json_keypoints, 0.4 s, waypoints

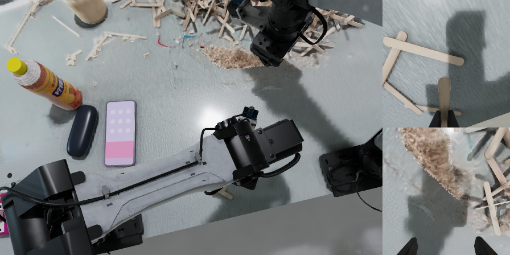R 266 -168 102, 0 -1 -100, 62 -78 0, 59. L 51 -15 58, -1 4 -100, -56 -83 -3, 8. Camera 11 6 707, 22 6 -97, -23 -97 -11
{"right": {"points": [266.6, -166.7, 221.7, 241.6, -136.7, 101.6, 290.8, -198.5, 101.8]}, "left": {"points": [52.8, -19.4, 177.7, 43.5, -26.4, 57.4, 59.5, -3.0, 58.2]}}

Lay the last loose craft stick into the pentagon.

{"right": {"points": [266.6, -166.5, 221.6, 241.2, -135.8, 101.5, 291.3, -198.5, 101.7]}, "left": {"points": [46.8, -26.5, 185.4, 39.9, -34.1, 65.3, 52.3, -15.5, 65.5]}}
